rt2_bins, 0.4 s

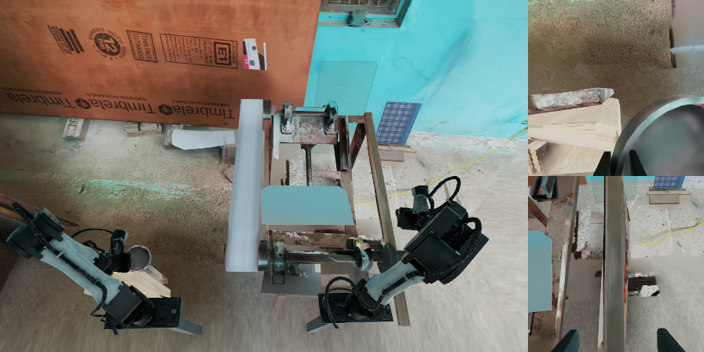R 297 -544 873, 66 -5 -75, -9 -100 -1, 56. L 217 481 676, 45 -4 -89, -9 -100 0, 13. Camera -104 -21 1804, 51 -3 -86, -3 -100 2

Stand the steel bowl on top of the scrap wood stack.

0 128 128 128 128 128 128 103 125 154 108 111 134 128 255
